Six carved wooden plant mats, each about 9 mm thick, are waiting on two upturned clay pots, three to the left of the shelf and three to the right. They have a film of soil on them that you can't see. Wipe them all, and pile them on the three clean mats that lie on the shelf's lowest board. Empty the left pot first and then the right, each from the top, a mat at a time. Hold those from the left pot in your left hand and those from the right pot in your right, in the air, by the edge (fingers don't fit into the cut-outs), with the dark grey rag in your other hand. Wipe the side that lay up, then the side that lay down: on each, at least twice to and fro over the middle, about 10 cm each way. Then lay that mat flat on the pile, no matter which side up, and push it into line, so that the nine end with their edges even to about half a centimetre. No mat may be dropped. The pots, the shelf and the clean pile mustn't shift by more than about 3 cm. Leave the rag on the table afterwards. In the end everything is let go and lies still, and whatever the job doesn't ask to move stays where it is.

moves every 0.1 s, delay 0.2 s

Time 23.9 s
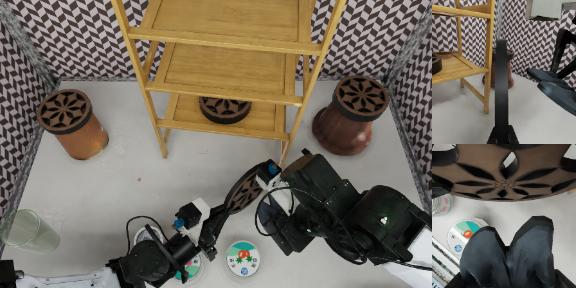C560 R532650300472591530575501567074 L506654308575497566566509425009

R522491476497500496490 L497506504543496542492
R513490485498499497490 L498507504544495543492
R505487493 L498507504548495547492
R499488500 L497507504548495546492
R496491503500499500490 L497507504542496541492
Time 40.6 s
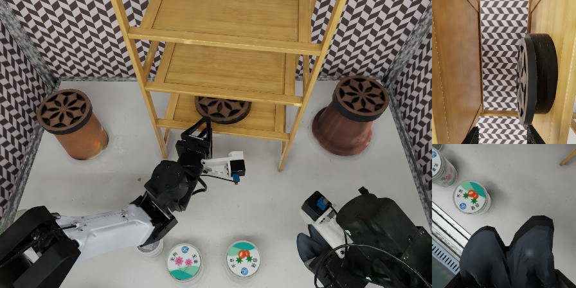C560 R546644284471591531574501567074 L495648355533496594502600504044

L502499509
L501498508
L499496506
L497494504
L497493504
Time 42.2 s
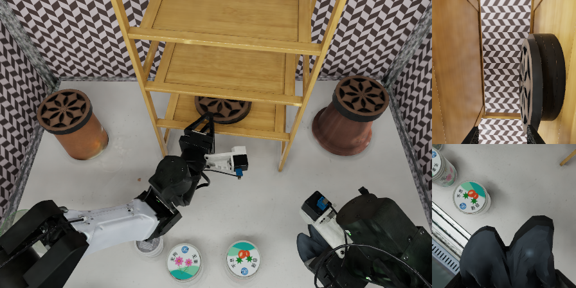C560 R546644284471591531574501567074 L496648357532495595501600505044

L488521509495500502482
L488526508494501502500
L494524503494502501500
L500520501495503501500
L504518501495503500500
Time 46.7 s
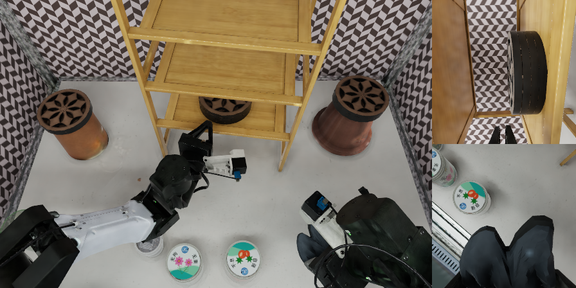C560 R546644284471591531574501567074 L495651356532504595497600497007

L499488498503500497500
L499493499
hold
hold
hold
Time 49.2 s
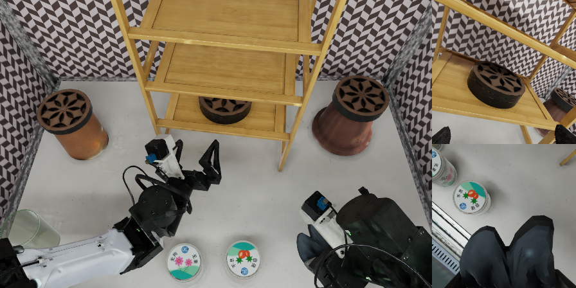C560 R546644284471591531574501567074 L488647341531500595580446474094

L463526504481489490500
L466528504482490494500
L462528503482489494500
L460531502481489493500
L465529502482490495500
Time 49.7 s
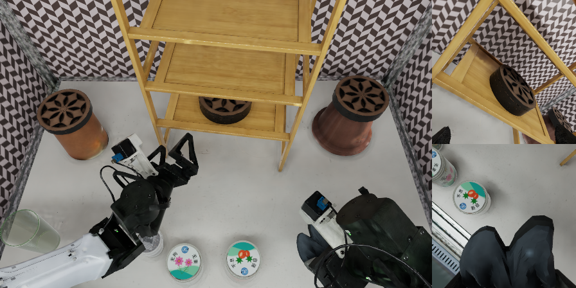C560 R546644284471591531574501567074 L475648342521510597569428492094

L463529501482490494500
L463530500481489493500
L467526500484491494500
L466525499484490492500
L464524499484490491500
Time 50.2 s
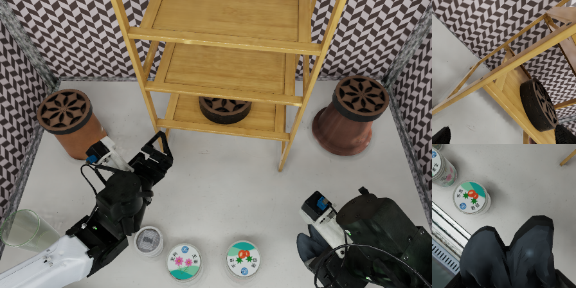C560 R546644284471591531574501567074 L459654343507525597559421516094

L467522500486491492500
L465520499487491490500
L464519499487491489500
L465518499488491489500
L464517499489491489500
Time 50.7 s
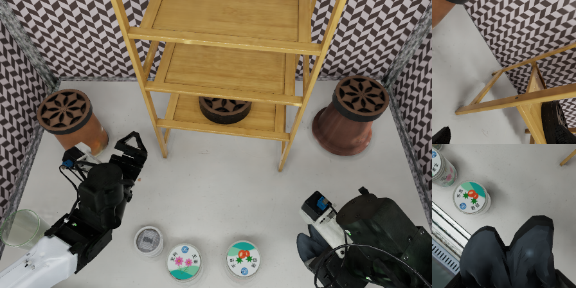C560 R546644284471591531574501567074 L445658344498535594546417532094

L464517499489491488500
L463515499490491487500
L463513499492492487500
L463510500493492486500
L461509501494492485500
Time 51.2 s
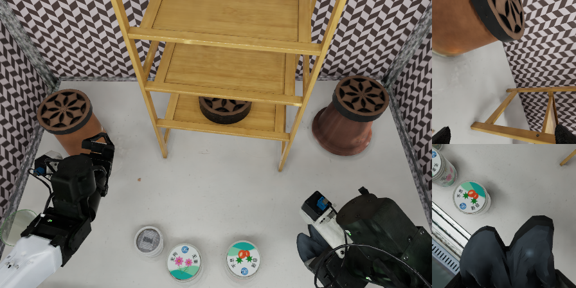C560 R546644284471591531574501567074 L428663344489544589527415545094

L462508503495492485500
L467506505495493485500
L474506507496495487500
L479506506496497488500
L488505504496499492500
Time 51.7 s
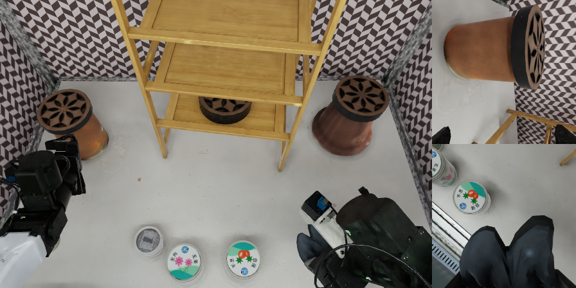C560 R546644284471591531574501567074 L411665345483549585505414550094

L493504508496499493500
L496503512496499493500
L494503513495498493500
L493503511495498494500
L493503509496498495500
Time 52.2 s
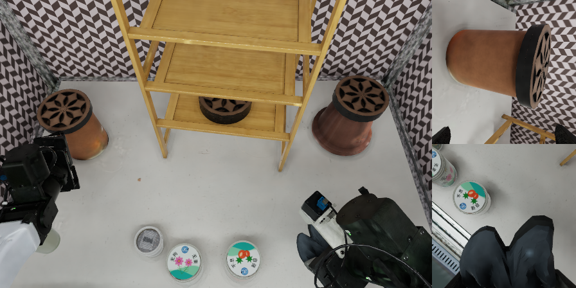C560 R546644284471591531574501567074 L407666348485552584496415552094

L494505508496498495500
L494505508495498496500
L495504509495499497500
L496502506496499498500
L497503503496500498500
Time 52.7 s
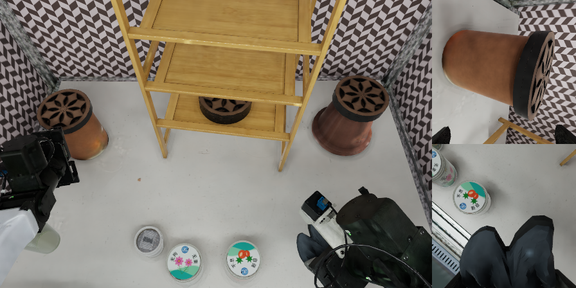C560 R546644284471591531574501567074 L406666352485554583491416553094

L497505500496500498500
L497504501496500498500
L497504501497500499500
L497504501497500499500
L498503501
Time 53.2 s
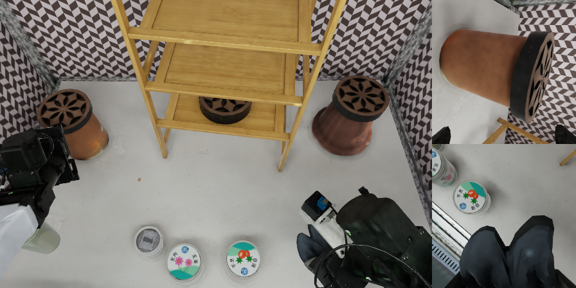C560 R546644284471591531574501567074 L406666352485555582491416554094

L499502500
hold
hold
hold
hold
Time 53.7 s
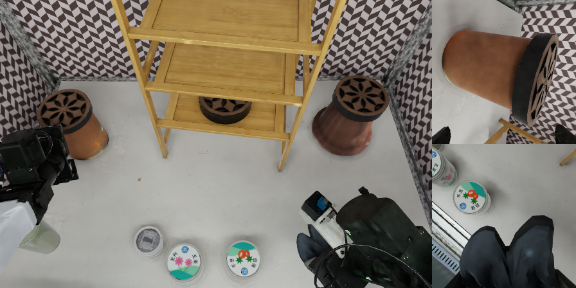C560 R546644284471591531574501567074 L405667352486557581490418556094

hold
L497503510499500500500
L495505519498499500500
L494507527497500500500
L494507529
L495505527499500500500
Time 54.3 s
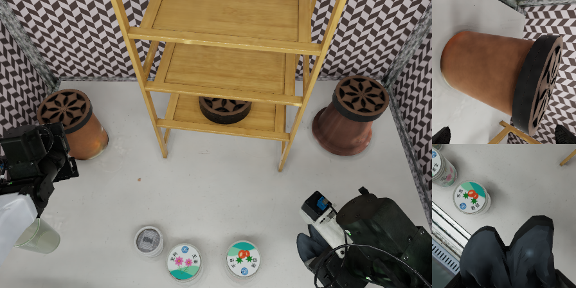C560 R546644284471591531574501567074 L404669358486560579489420559094

L495505525499500500500
L496505517499500500500
L498506511499500500500
L499509504498500500500
L499511502497500500500
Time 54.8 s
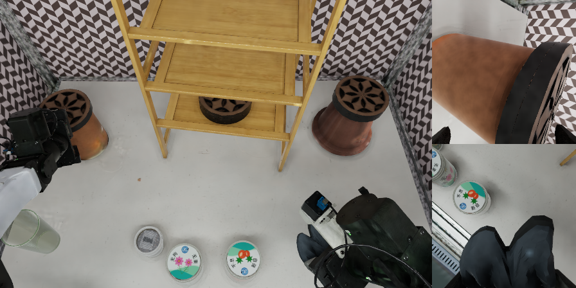C560 R546644284471591531574501567074 L402672366486562577489421561094

L501514497496500499500
L502519491495500499500
L504521482495500499500
L505523474494500499500
L506523468493500499500
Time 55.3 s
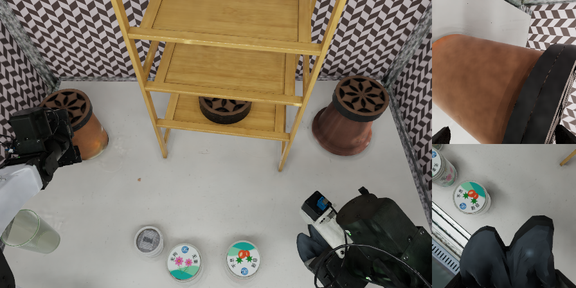C560 R546644284471591531574501567074 L402673366486562578489421561095

L507522464492500498500
L506522468492500498500
L505522473492500499500
L504522479492500499500
L504522482492500499500
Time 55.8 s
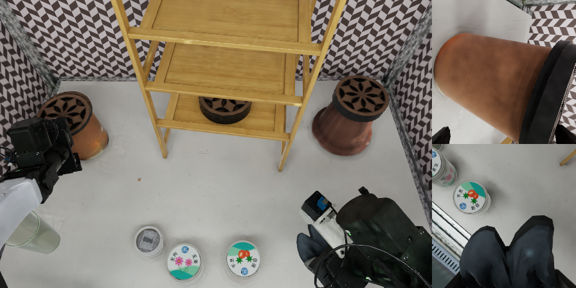C560 R546644284471591531574501567074 L403673360486561578489421560095

L504510483495500499500
L504498484498500500500
L503482487505500501500
L502466493512500502500
L502463493519500504500
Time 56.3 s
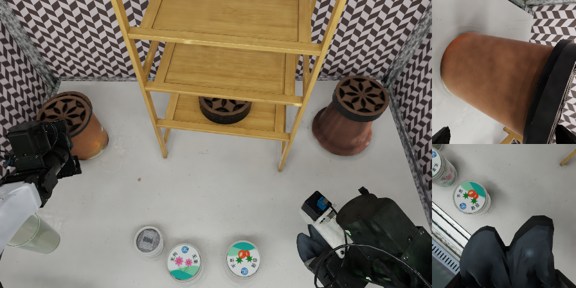C560 R546644284471591531574501567074 L404672358486561578489420560095

L502466492524500505500
L502470491526500505500
L502468494529500506500
L500463500532500506500
L500461503535500507500
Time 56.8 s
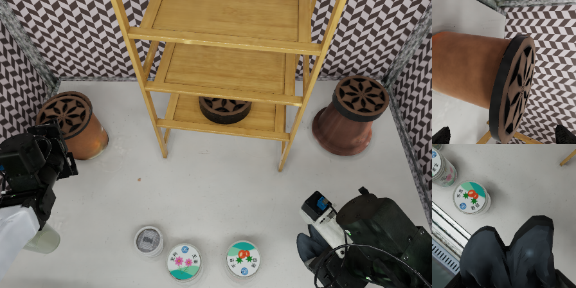C560 R546644284471591531574501567074 L404662354484538591493407537095

L499469506534500507500
L498479508532500507500
L499489506524500505500
L499488503518500504500
L500483500514500503500
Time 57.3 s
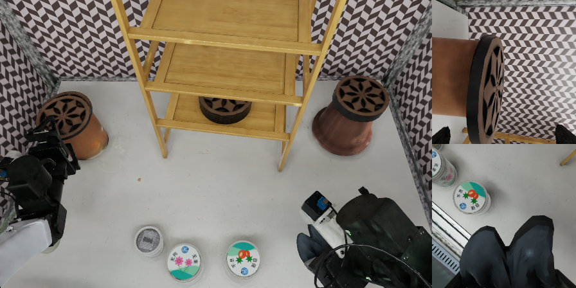C560 R546644284471591531574501567074 L404662357482512598498401512095

L501486499511500502500
L501497498506500502500
L501504498504500501500
L501506497
L501506496
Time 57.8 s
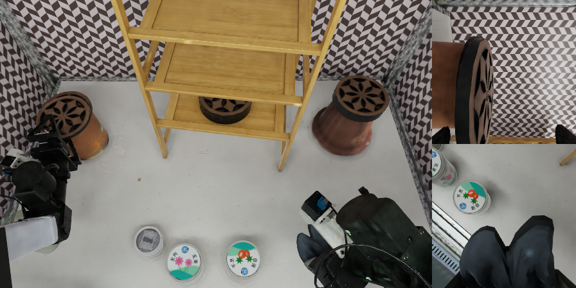C560 R546644284471591531574501567074 L403660359482503598499400503095

L501503495
L502500495
L502499495
L502500495
L502501495
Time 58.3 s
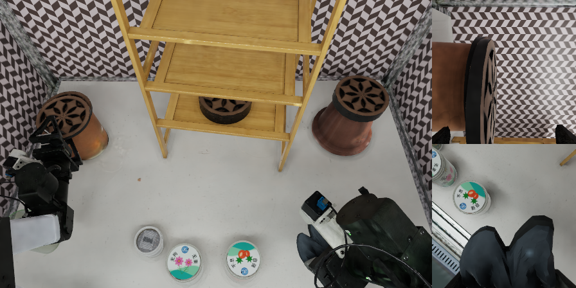C560 R546644284471591531574501567074 L403661359482502598499400502095

L502501495
L501501496
L501500498
hold
hold
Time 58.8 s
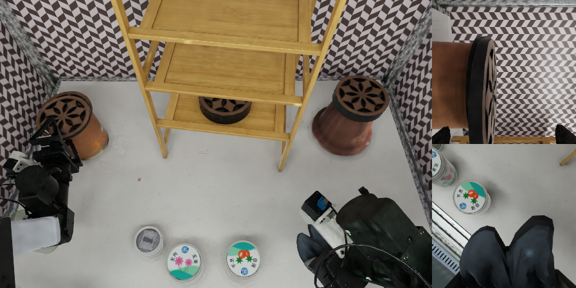C560 R546644284471591531574501567074 L403661358482501598500400501095

hold
hold
hold
L500503500499500500460
L500505500499500500460
